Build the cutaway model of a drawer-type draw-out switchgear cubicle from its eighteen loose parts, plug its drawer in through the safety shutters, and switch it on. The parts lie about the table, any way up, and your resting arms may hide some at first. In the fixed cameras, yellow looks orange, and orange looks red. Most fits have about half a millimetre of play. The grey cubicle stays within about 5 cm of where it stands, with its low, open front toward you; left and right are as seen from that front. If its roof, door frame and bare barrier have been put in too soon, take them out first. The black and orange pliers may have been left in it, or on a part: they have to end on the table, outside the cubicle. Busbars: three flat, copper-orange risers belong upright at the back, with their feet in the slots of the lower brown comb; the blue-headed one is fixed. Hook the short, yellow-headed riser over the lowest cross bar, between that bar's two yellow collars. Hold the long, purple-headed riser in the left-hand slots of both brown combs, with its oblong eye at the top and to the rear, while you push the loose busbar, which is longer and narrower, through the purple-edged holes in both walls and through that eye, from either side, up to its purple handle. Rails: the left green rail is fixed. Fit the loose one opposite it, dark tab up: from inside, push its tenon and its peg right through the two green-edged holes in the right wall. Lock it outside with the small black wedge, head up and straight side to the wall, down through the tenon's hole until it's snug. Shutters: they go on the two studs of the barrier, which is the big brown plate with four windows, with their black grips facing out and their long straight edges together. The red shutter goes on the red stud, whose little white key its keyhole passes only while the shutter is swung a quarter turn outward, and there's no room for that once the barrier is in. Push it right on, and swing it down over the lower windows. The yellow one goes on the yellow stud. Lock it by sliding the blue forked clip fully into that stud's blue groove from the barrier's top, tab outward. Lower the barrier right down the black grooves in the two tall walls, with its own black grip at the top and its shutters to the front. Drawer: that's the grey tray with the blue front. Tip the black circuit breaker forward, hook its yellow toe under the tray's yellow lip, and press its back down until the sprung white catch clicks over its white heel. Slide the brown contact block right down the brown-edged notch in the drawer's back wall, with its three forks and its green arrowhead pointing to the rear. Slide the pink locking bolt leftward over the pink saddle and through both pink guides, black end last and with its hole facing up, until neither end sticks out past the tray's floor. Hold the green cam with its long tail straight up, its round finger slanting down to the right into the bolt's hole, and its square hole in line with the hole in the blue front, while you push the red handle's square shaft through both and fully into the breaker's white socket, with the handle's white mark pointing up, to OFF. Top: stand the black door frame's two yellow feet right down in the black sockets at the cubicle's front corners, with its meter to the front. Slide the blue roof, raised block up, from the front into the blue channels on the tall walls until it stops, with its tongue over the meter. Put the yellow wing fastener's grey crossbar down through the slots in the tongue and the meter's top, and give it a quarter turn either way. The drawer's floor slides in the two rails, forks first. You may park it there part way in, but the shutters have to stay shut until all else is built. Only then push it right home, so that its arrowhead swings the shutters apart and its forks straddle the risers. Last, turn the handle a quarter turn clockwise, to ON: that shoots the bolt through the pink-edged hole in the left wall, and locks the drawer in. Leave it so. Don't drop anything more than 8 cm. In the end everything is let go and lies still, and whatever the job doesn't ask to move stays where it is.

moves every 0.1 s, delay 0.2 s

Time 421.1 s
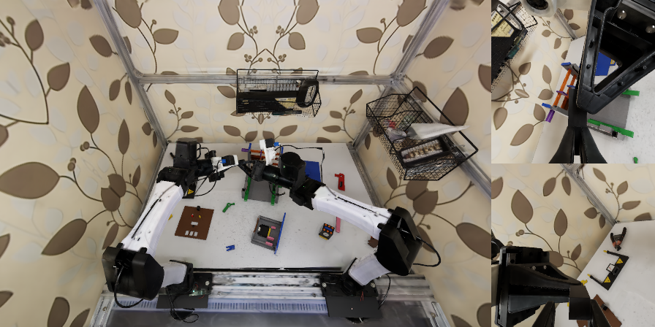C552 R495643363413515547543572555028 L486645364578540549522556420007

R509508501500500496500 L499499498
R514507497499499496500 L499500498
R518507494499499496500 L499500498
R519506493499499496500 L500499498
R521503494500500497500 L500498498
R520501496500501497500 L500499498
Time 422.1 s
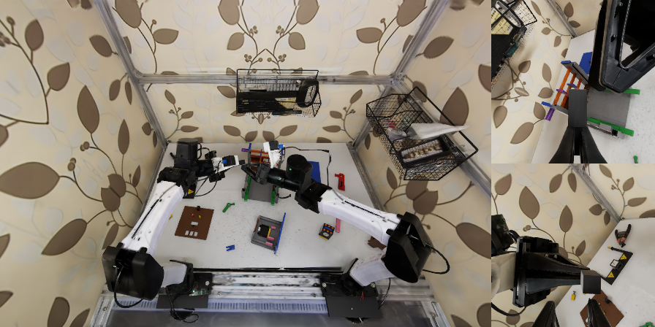C552 R499640357411512543538572559028 L486646364576541550522556420007

R518519508496506494500 L501497496
R516519509495506494500 L501496497
R515517510496506494500 L501496497
R515517510496506494500 L502496497
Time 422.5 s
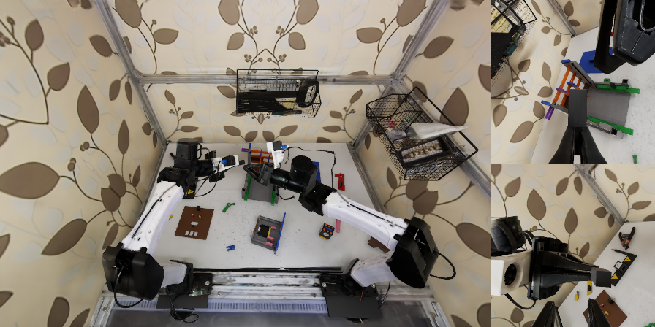C552 R500639355410511543537572559028 L486646364576541550522555420007

R515517511496506494500 L502497498
R514518511496506494500 L502497498
R513517510496506494500 L501498499
R509515507496505494500
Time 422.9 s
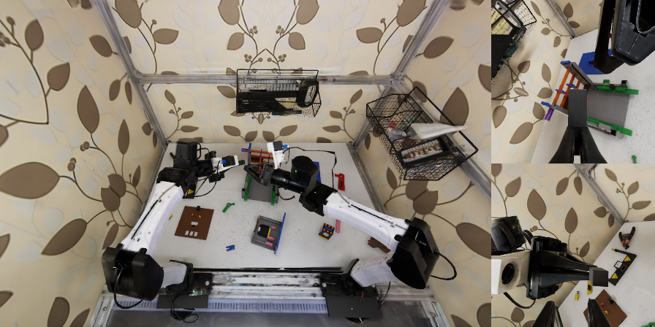C552 R502639356411511544538572559028 L486646363577541549522555420007

R505512504497503495500
R503508503499502497500
R502504502
hold
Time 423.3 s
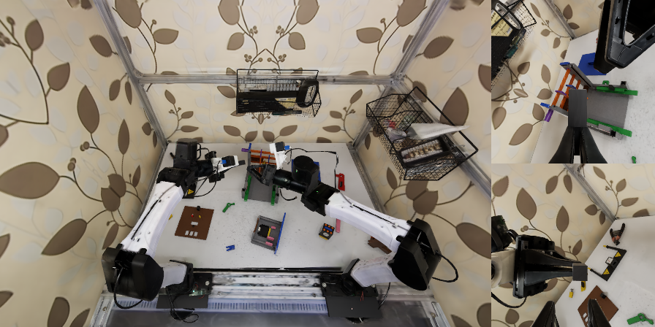C552 R504643357413517546543572555028 L486645363578540548522555419007

hold
R499498500
R499498500
R499498500
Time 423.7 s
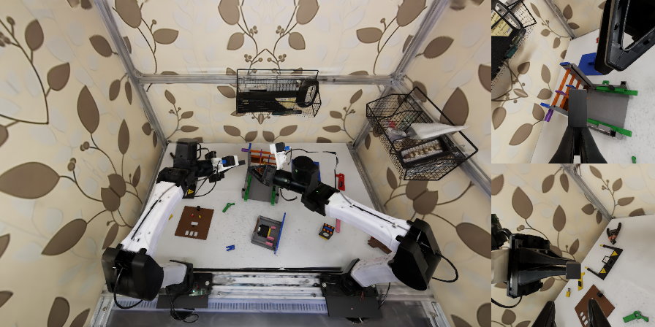C552 R504643358413517547544571555028 L486645363578540548522555419007

R499498500
R499498500
R499498500
R499498500
R499498500
R499498500
R499498500
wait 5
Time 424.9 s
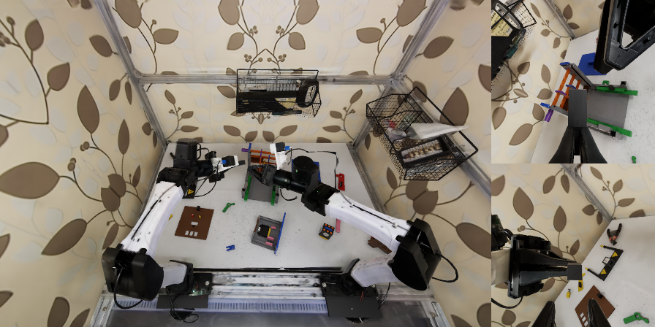C552 R504643358413517547543571555028 L486645363578540548522555419007

R508508497495500498500
R517516493491500496500
R526526488485500495500
R532534484481500493500
R528535483480499494500
R521539489476499493500
R515542494473499493500
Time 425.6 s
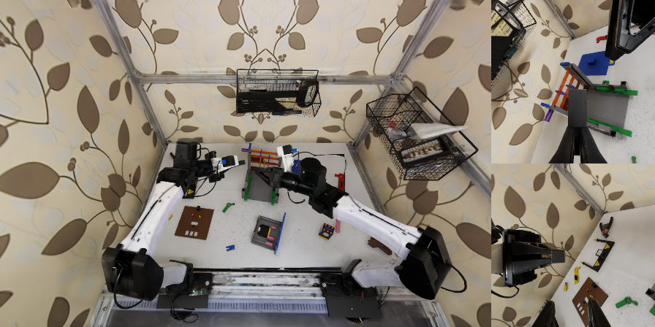C552 R513648356415525547548575546028 L486645363578540548522555420007

R506541508470499493500
R498536519469500494500
R499526521468501495500
R507519514468501495500
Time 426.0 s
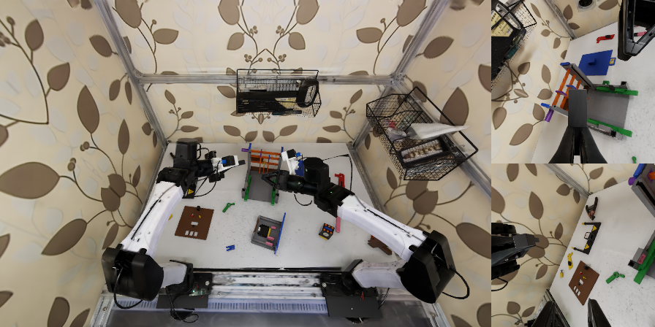C552 R516657359418539541553580528028 L487645363578540549522555420007

R516513504468502496500
R519511499467502497500
R520513494466502497500 L502507489
R521514492464502498500 L504514477
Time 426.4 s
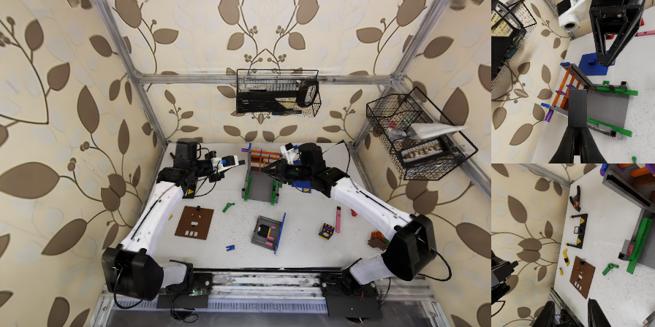C552 R520658366420550534555583507028 L487645363578540549522555420007

R521512490464503499500 L513526476497495504494
R521510488465503499500 L523533483493491507494
R514510486472502500500 L519529497493490506494
R513508485473502500500 L518528511492484508494
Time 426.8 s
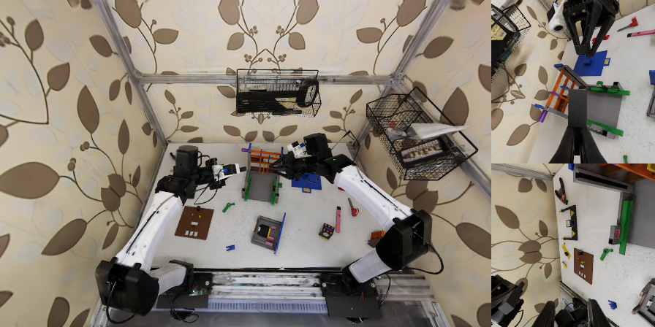C552 R527658368422558524555581483028 L491648354577542548519556420007

R514506484472503501500 L521526520492480509494
R513503488475503501500 L523523520493481509494
R514501488474503502500 L526518520496479509494
R514500486473503502500 L527512519499476508494
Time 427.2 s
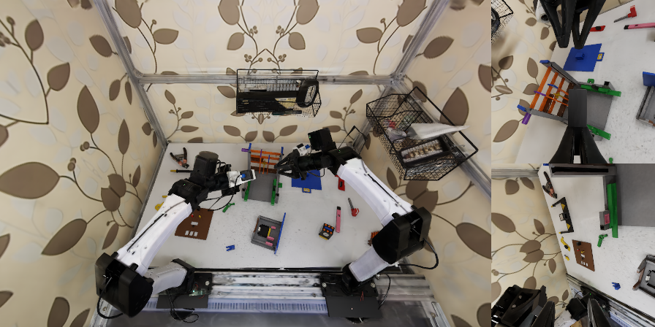C552 R531657367422561516554577466028 L501655354569552550521552417007

R512501486474503503500 L525508518501477507494
R514499484473504503500 L527507513503477506494
R513498482472504504500 L523506512504476505494
R511497484474504504500 L519503511505477504494
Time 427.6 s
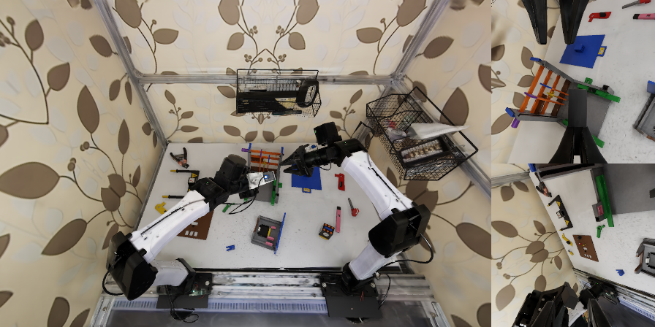C552 R536655366422562510551572452028 L513658355557559558527553420007

R511496483472505504500 L510501511504483501494
R510495482469506505500 L499500514503486500494
R503500485474505504500 L495500513502490499494
R496506486479503503500 L497501511502493499494
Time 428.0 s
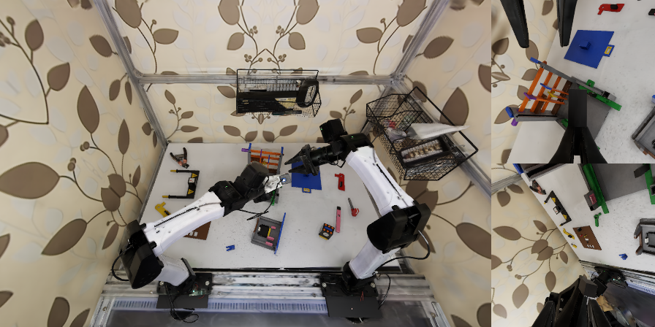C552 R540652364420560504545564438028 L519659354547559566535557425007

R491511487484501502500 L499502509501494499494
R489512489487500502500 L500502509501495499494
R487514489489499502500 L500503507501496500494
R487512491491499502500 L501502505
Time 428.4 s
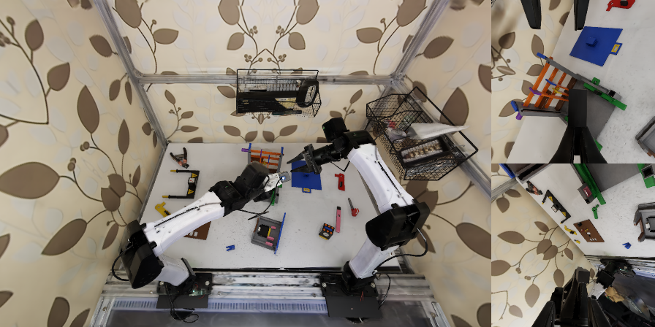C552 R540652363420559501542558430028 L518658355544558569538557427007

R488510492492499502500 L500499503
R490506492493499502500
R493505492493499501500
R495505491493499501500
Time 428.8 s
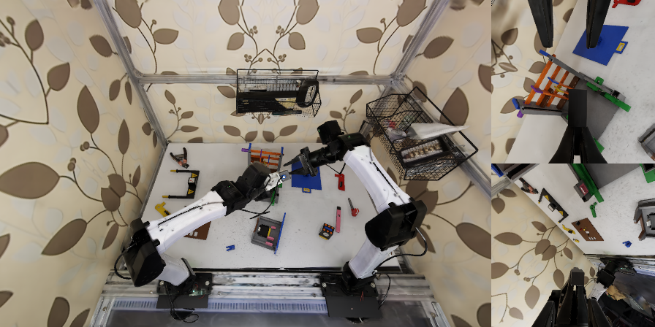C552 R537655363419559500542557429028 L518659356542558570540558429007

R496505491493499501500
R496505490492499501500
R496505490492499501500
R496504491493499501500
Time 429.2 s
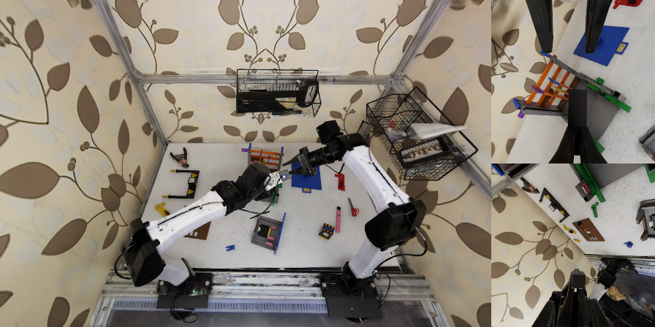C552 R537655363419559500541557429028 L518659357542557570540558429007

R498504492494499501500
R499503495496500500500
R500502497
hold
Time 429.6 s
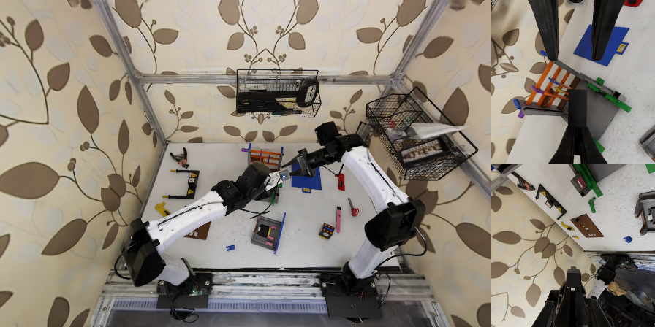C552 R536656361419558497541554427028 L518659357542557570540558429007

hold
hold
hold
R495503500
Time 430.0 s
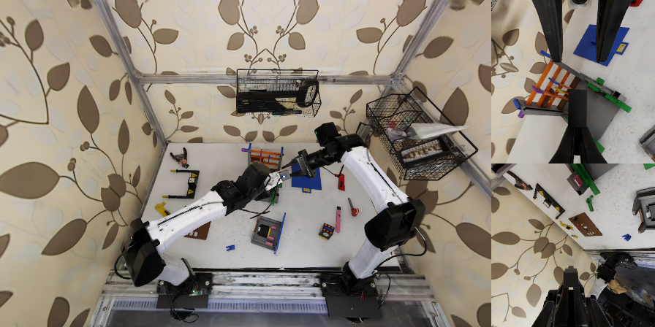C552 R536656361419558496541553426028 L518659357542557570540558429007

R490505500
R487507501502501499500
R487505504504502499500
R491503506505503499500
R494500507506503499500
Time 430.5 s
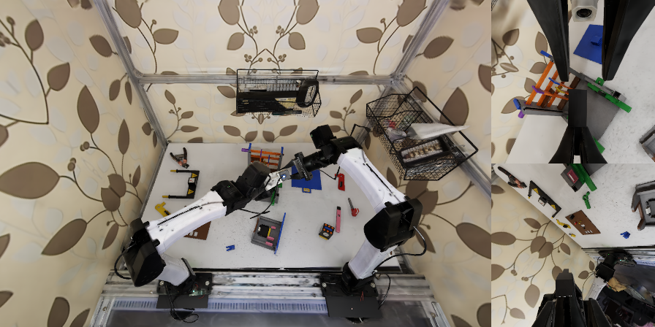C552 R532659359419558493543550424028 L518659357542557570540558429007

R494498507506502500500
R495497506506502499500 L502498498
R494498505506501499500 L503497499
R494499504506501499500 L503497499
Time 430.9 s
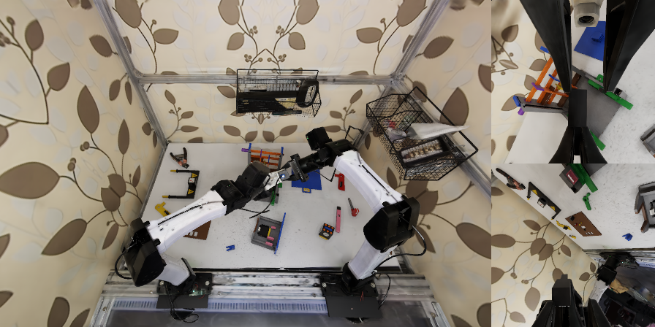C552 R530661359419558494542550424028 L517659357540558571540558429007

R494499504505501499500 L504497498
R494499504505501500500 L505496498501502497494
R495498504505501500500 L506496499501502497494
R496498503505500500500 L506496498501502497494
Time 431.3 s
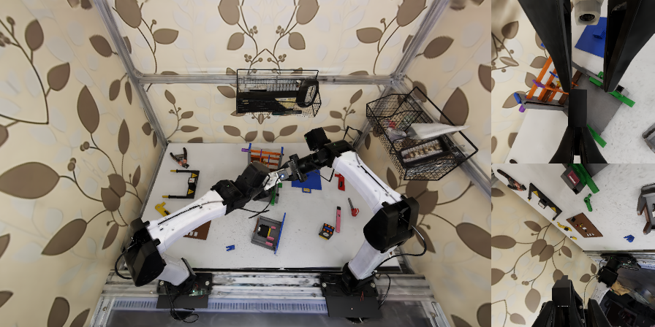C552 R529662360419558495541550424028 L516660358538559571540559430007

R496498503505500499471 L506496498501502497494
R496498503505500499471 L506496498501502497494
R497499501504500499489 L505494500501501497494
R498500500 L504493501502501497494
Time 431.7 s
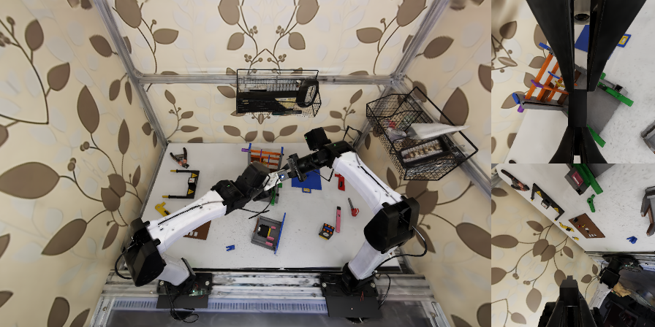C552 R529661361418558497540552425000 L516661357539560570539558429007

R498500500 L504493501502501497494
R498500500 L504494501502501497494
R497500500 L504494501501501497494
R497501499 L503494501501501497494
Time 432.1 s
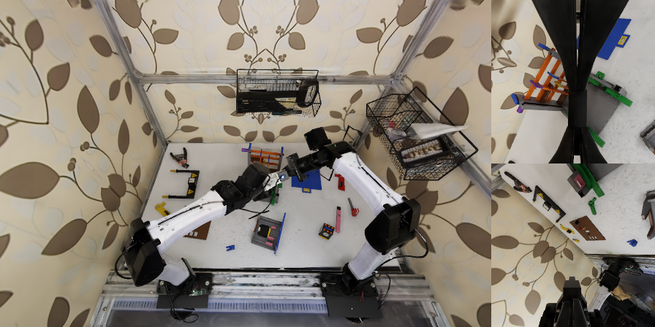C552 R529661361419559498540553426000 L517660357539559570539558429007

R497501499 L503495501
R497501499 L503495500
R497501499 L503495500
R497501499 L503495500
R497501499 L503495500
R497501499 L503495500
R497501499499499500532 L503495500
R497501499499499500532 L503495500
R497501498499499500521 L503494500
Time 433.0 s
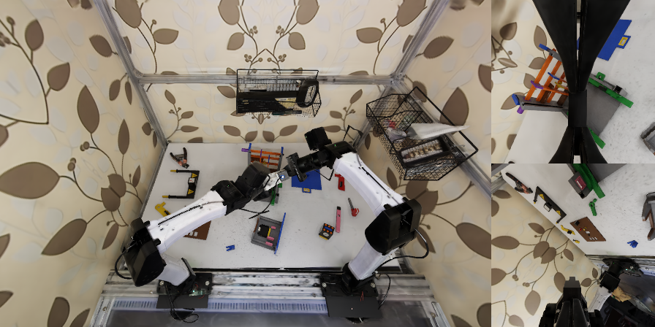C552 R529661361419559499540554426010 L517661357539559570539558429007

L496499501
R505502504 L485510501497496507494
R506502505 L483514500496495508494
R505502504 L484514499496496508494
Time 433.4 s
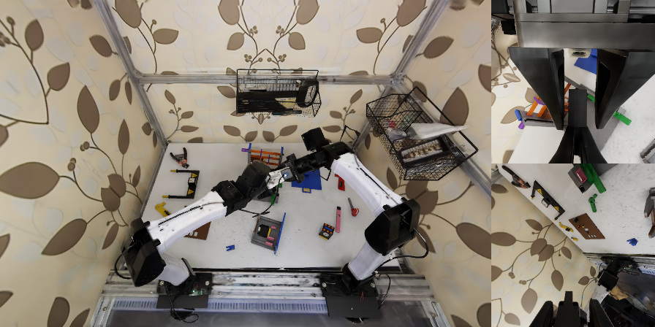C552 R526661359419559497542554427031 L522656357549552571541557429007

R504501504 L486514498496496508494
R502501503 L488513498496497507494
L490511498497498506494
R500498501 L494508499497498504494
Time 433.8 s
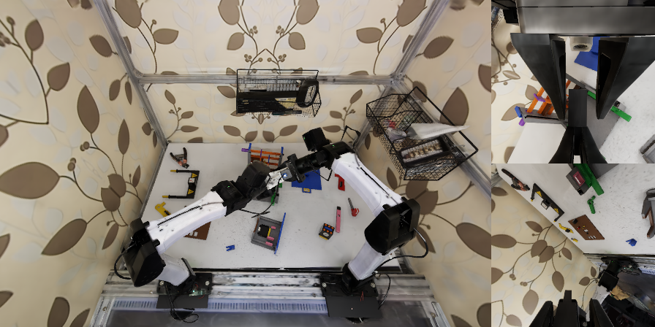C552 R528662360420559497542553426031 L520657357545554571541558429007

R500497500 L496505499
R500497500 L498503500
R500498500
R500497500
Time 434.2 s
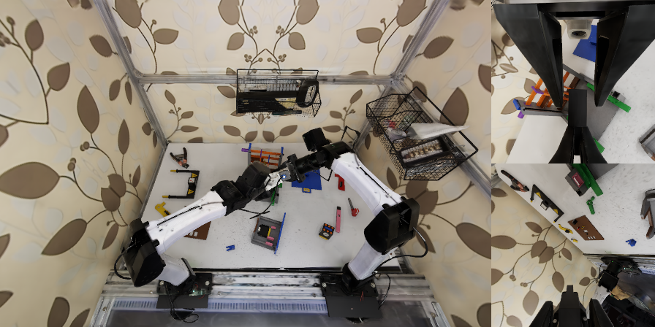C552 R528662360420559497542553426031 L518659356542558570539558429007

R499497500
R499497500
R499498500
R499498500
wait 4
R504496500
R509493500
R517488500
R523486499
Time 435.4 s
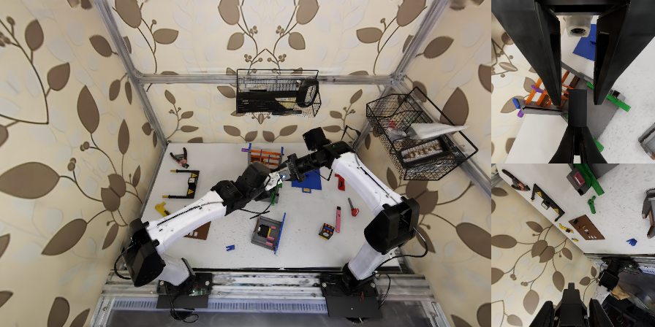C552 R528660360419559498541553426031 L518659356542558570540558429007

R523487496
R521490494
R513497492499497499500
R507502493498497499500
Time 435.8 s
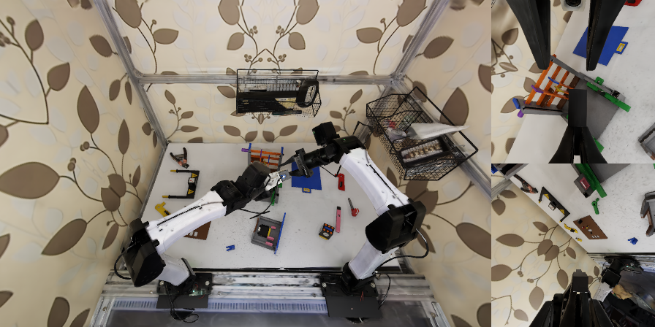C552 R534655362419558500539555426031 L518659356542558570540558429007

R502505494498497499500
R501505496
R501504498
R501504499
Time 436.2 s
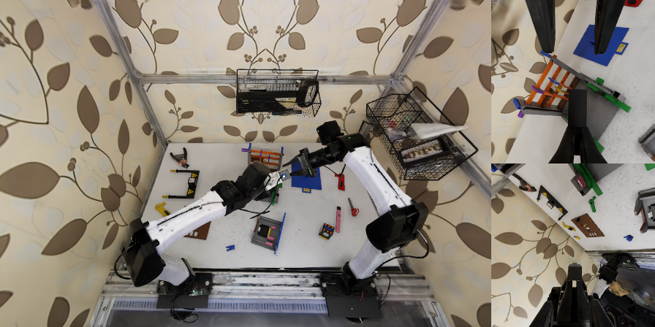C552 R537653360419558498540554426031 L518658356542557570540558429007

R501503499
hold
hold
hold
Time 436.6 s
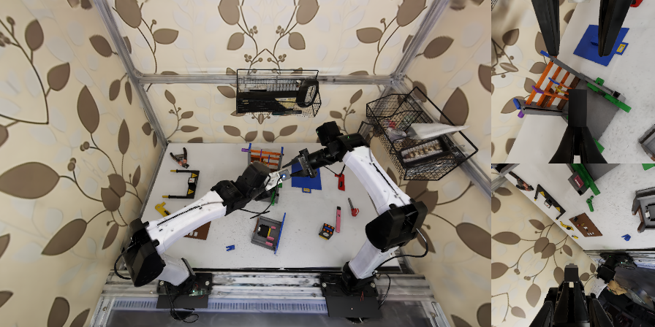C552 R537654360419559497542553426031 L518658356542557570540558429007

hold
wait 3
R496503501 L498504504
R493505501498500501500 L497507507499499501494
R491506501 L496507507
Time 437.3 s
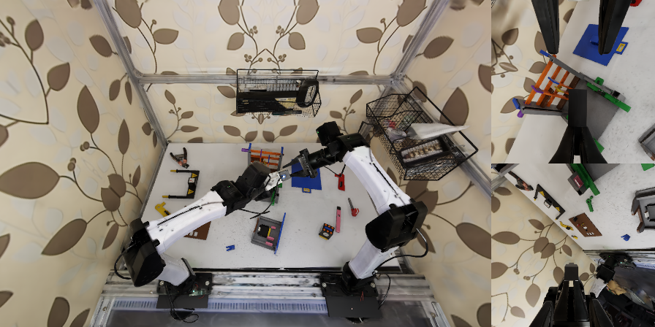C552 R537654360419559497542553426031 L518659357542558570540558429007

R491508502 L499504504
R489509500
R487511499 L502498499
R487511499 L502498499
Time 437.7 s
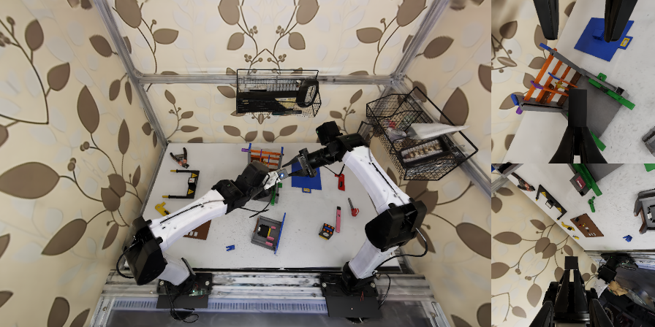C552 R536655361419558498541554426031 L517661359540559570541557429007

R488511499 L501498499
R490509500
R493508500
R495506500
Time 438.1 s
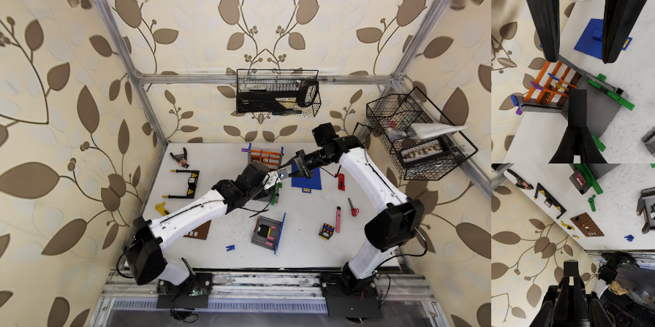C552 R533657361418558496541553426031 L517661359540559570541557429007

R496506499
R496506499
R496506498
R496505499
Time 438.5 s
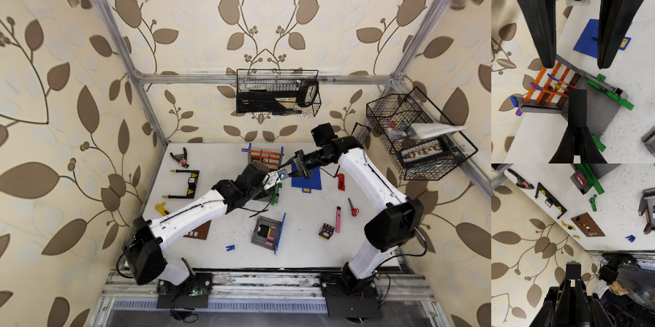C552 R533657361418557497541554426031 L517661358541559570540557429007

R498504499
R500502501
R501502501
hold
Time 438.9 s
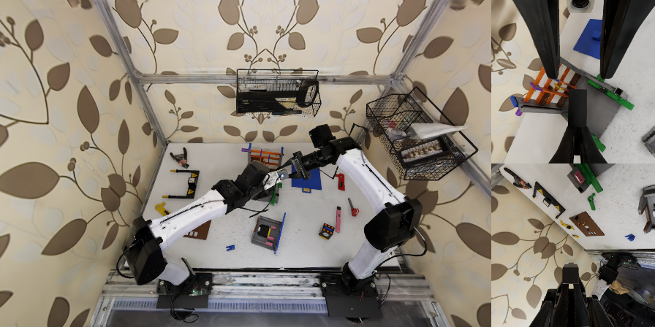C552 R532658361418558496541552425031 L517661358541559570540557429007

hold
hold
hold
R495503500501499500500
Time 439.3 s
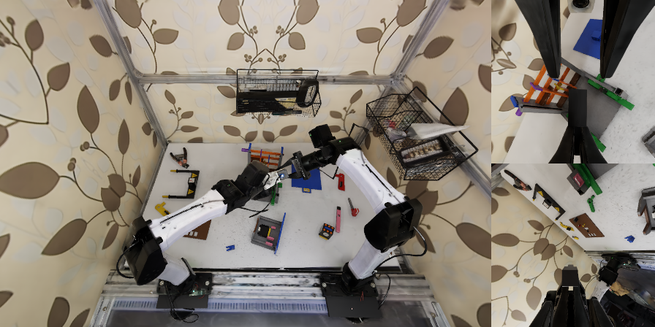C552 R532658361419558496541552425031 L517661358541559570540557429007

R490506501
R485509501
R485509502
R487508504502500500500
R490507505
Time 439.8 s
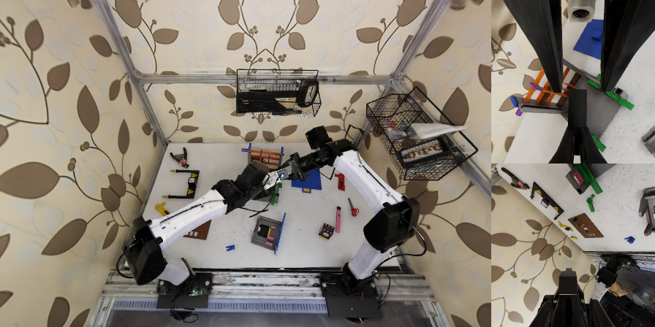C552 R528661360419558495542553426031 L517661358541559570540557429007

R491506505
R492506504
R492505503
R492506503
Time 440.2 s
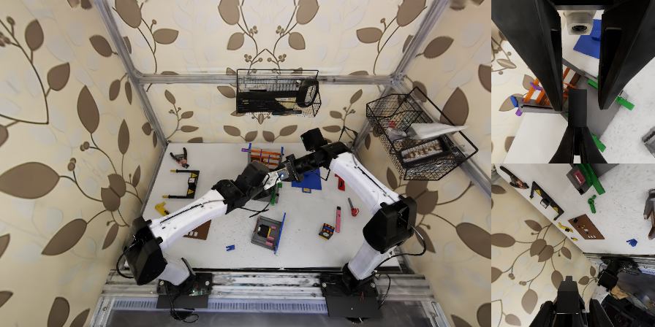C552 R526663360419559496542554427031 L517661359541559570540557429007

R493505503
R495505503
R496504503
R498503503
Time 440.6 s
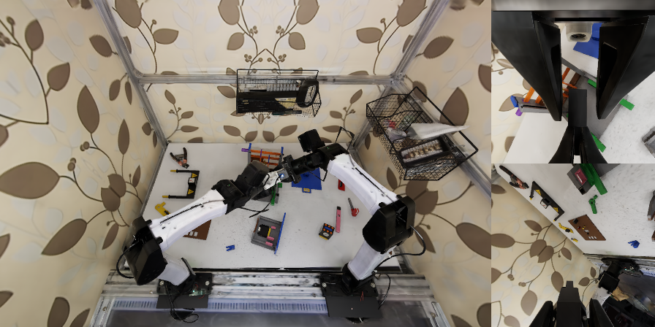C552 R524664361419558496542554427031 L517661359541559570540557429007

R498503502499500500469
R498502502499500500469
R499503501499500500485
R499502501499500500485
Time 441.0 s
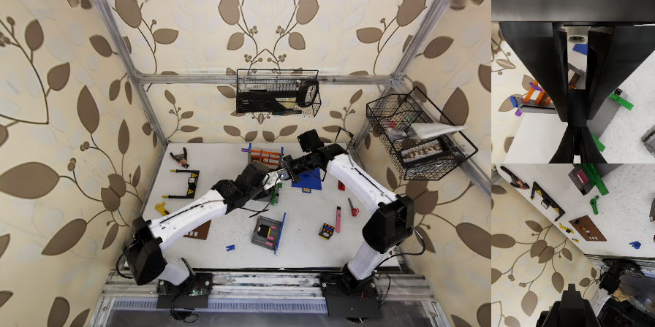C552 R524664361419558497542554427015 L517661358541559570540557428007

R499502501499500500485
R499502501
hold
L502499500
L502498500
L502498501
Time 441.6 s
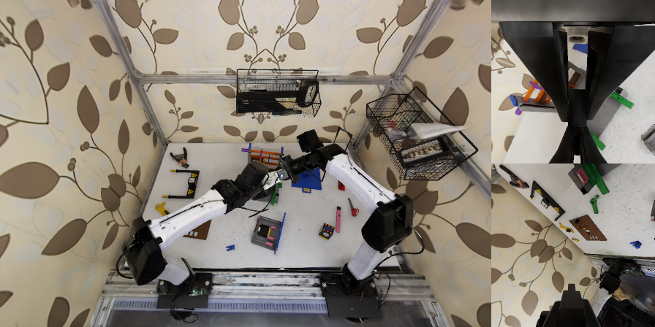C552 R523664361418558496542554427015 L516661359540559570540557428007

L502498501
L502498501
L502498501
L501498501
L501498501
L501499501
L501498501
L501498501
L501498501
L501499501
L501498501
L501499501
L501499501
L501499501
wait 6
L500502498499501501514
L499506495498502502514
L499506495498502502511
R498497499 L497509494497502503500
R498496499 L495508491497502504500
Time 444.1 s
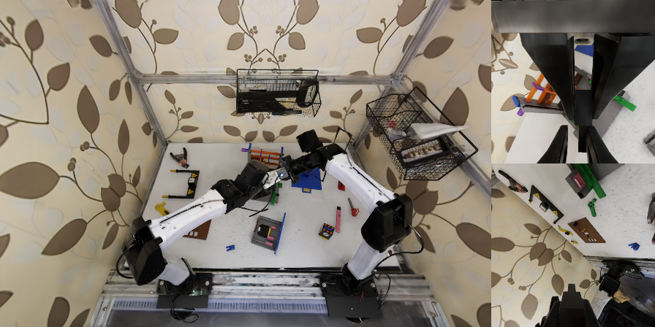C552 R524665362420560497542552426015 L517660359541557571541558429019

R498494499502499502490 L491511486495501506500
R498494499502499502490 L487510480495500508500
R498494499502499502490 L484509476494500508500
R498494499502499502490 L480506474493499508500
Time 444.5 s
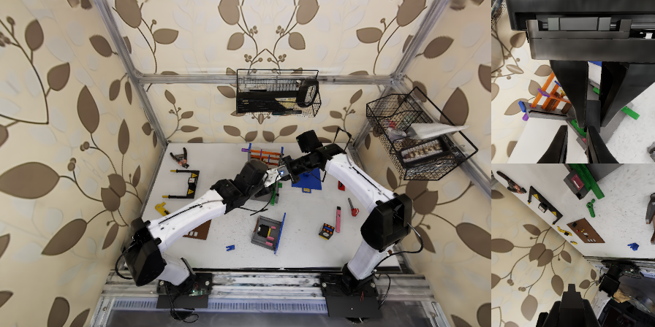C552 R524666361420560496542552425015 L518656359544553573543558431019

R498495499502499502490 L475506475492498509500
R499495499 L477514480492498511500
R499496499 L481520485491499511500
R500497499 L485524489491499511500
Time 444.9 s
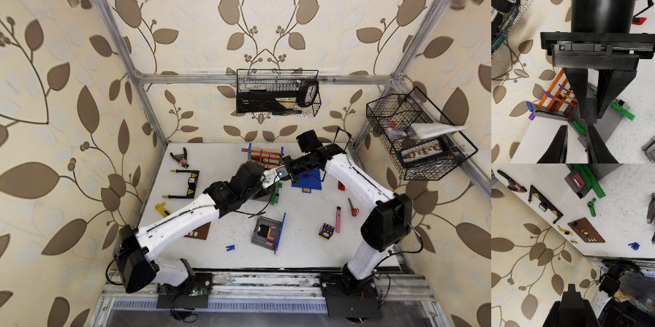C552 R523665362419559496542552426016 L516650354546550573545558432019

R500497499 L486524490491499511500
R500498498 L487523490492499511500
R500498498 L487523490492499511500
R501498498 L488521491493499510500
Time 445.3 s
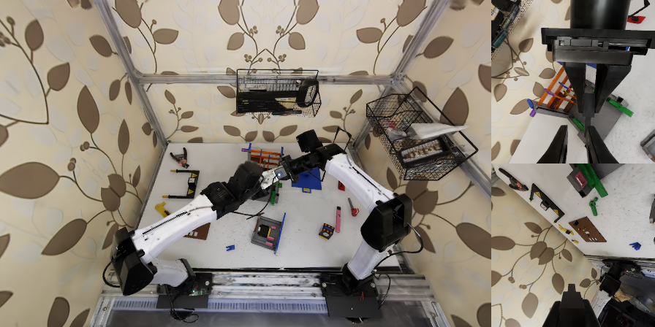C552 R523665362419559496542553426016 L515650354546551573544558432019

R501497499 L490518492494499509500
R501498499 L492514493495500507500
L494511495496500505500
L496508497497500504500
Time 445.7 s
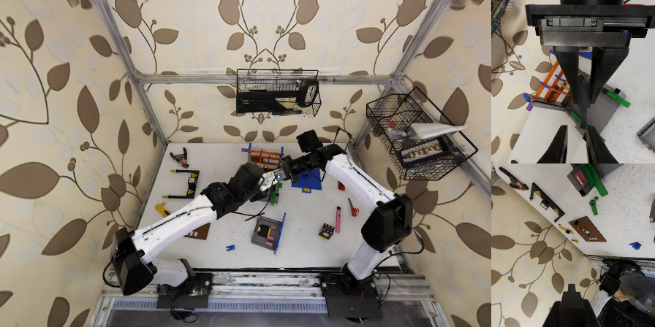C552 R523665361419559497542554427016 L513653352542556571542558430019

L497505498
L499503499
hold
hold
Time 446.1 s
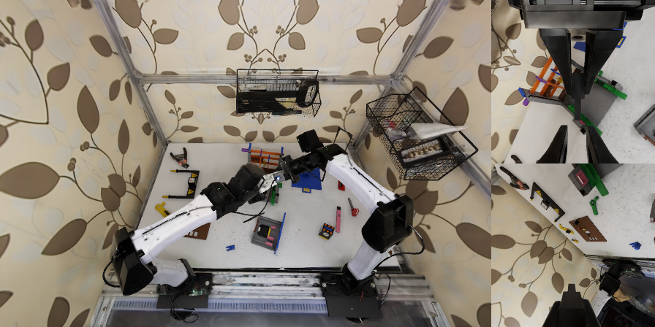C552 R523664361419558497542554427016 L512655351540559570540557428019

hold
R501497503504497499490 L488503499497500499500
R502493506508495498490 L474506496493500499500
R503490508512493497490 L463508489490501498500
R504489512514492496490 L456512483487502497500
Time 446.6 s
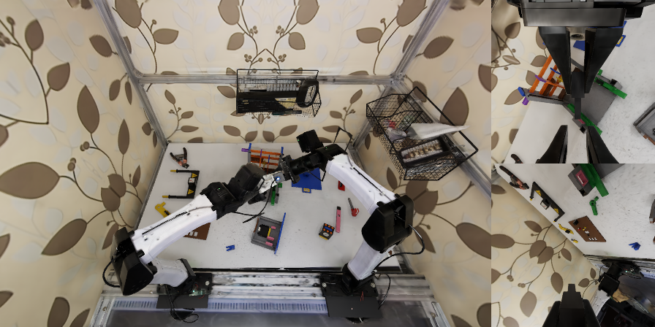C552 R523664361419559496544556429016 L510655352540560569541556428019

R505496513514492495490 L459516477486504497500
R507506515513492493490 L463520472484505496500
R507512514512492492490 L467523467484506496500
R508514515513492492490 L469523464483506495500
